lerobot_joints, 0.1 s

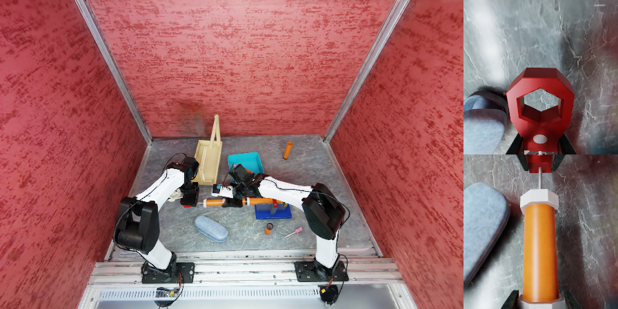R joints 46 111 79 -28 -26 -37, 269 84 84, -1 62 -78, 100 1 0, 36. L joints -13 93 67 -65 6 -103, 269 224 83, -4 -9 -100, 100 -1 -4, 26. Camera -116 51 888, 64 0 -77, -1 -100 0
{"right_j1.pos": 46.1, "right_j2.pos": 111.3, "right_j3.pos": 78.9, "right_j4.pos": -27.8, "right_j5.pos": -26.3, "right_j6.pos": -37.4, "right_grip.pos": 38, "left_j1.pos": -13.1, "left_j2.pos": 93.4, "left_j3.pos": 67.4, "left_j4.pos": -64.7, "left_j5.pos": 5.6, "left_j6.pos": -103.4, "left_grip.pos": 28}

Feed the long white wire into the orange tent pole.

{"right_j1.pos": 46.1, "right_j2.pos": 111.3, "right_j3.pos": 78.9, "right_j4.pos": -27.8, "right_j5.pos": -26.3, "right_j6.pos": -37.4, "right_grip.pos": 0, "left_j1.pos": -12.8, "left_j2.pos": 95.0, "left_j3.pos": 66.1, "left_j4.pos": -62.9, "left_j5.pos": 5.6, "left_j6.pos": -103.5, "left_grip.pos": 0}
